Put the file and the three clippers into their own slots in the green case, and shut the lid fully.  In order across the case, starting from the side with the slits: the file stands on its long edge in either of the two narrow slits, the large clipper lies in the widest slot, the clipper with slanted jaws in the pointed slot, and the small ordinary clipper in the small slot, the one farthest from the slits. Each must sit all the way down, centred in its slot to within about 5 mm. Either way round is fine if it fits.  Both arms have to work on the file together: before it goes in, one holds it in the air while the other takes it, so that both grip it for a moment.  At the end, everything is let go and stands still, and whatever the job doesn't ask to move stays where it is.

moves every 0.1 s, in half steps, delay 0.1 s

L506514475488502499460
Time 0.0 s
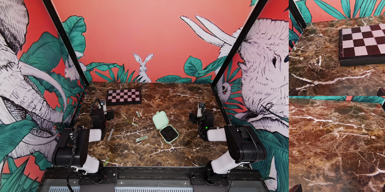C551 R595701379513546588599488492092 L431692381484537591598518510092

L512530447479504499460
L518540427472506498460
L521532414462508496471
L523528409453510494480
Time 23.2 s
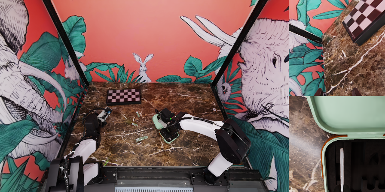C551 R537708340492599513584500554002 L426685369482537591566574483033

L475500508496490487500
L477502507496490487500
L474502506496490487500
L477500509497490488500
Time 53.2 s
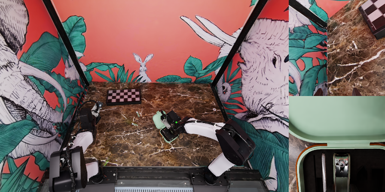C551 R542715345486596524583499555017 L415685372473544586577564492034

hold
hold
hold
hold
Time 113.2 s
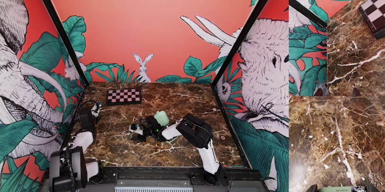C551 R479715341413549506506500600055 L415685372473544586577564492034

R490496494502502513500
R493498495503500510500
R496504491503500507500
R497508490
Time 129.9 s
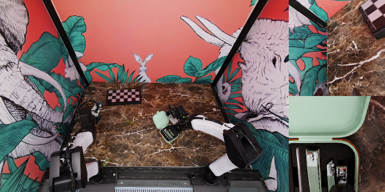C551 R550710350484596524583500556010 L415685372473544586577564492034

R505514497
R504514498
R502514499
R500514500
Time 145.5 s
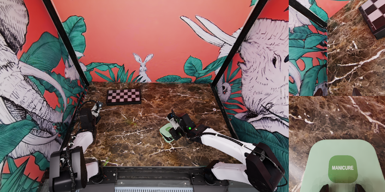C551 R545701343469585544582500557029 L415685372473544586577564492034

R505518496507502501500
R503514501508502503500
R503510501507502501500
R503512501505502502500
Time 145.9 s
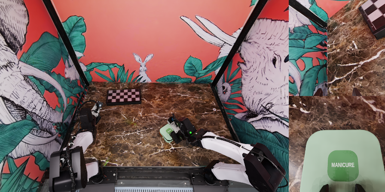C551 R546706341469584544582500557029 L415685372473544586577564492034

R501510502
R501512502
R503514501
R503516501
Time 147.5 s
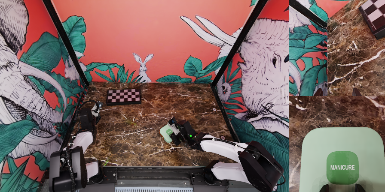C551 R546710341467582547582500557029 L415685372473544586577564492034

R505506496
R505506496
R505506496
R505506496
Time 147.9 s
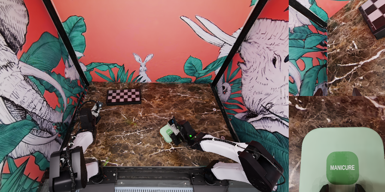C551 R546710341468582547582500557029 L415685372473544586577564492034

R505504496
R505504496
R505504496
R505504496
R505504496
R505504496
R505504496
R505504496
R505504496
R505504496
R505504496
R508468489
R513432485
R518400473
R509372478505498506500
R496396491509498509500
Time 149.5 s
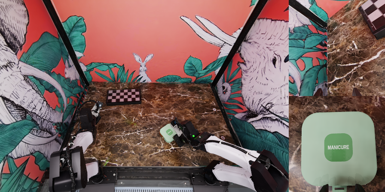C551 R552702336473585544583498556029 L415685372473544586577564492034

R490434498506498508500
R485468505503498507500
R480468514508498512500
R472458525514498515500
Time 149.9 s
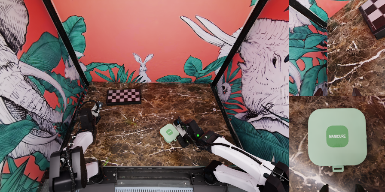C551 R554699332476588541583497556029 L415685372473544586577564492034

R469456528515498517500
R469456528515498517500
R472462525514498515500
R479474517511498513500
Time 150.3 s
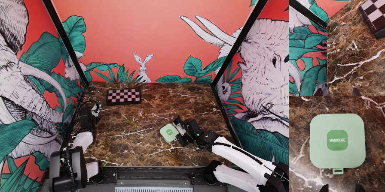C551 R553696334474586544583497556029 L415685372473544586577564492034

R486488509505498506500
R493496503
hold
hold
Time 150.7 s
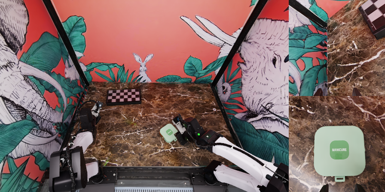C551 R551693336470583547582498557029 L415685372473544586577564492034

hold
hold
hold
hold
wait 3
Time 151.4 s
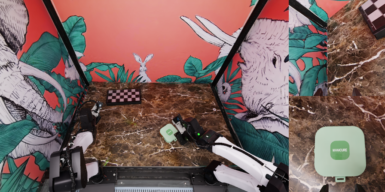C551 R550694336470583547582498557029 L415685372473544586577564492034

hold
hold
hold
hold
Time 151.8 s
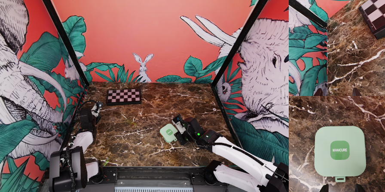C551 R550694336470583547582498557029 L415685372473544586577564492034

hold
hold
hold
hold
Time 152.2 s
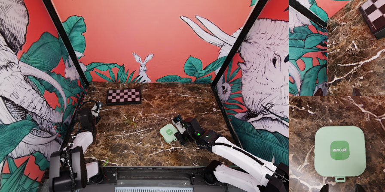C551 R550694336470583547582498557029 L415685372473544586577564492034

done
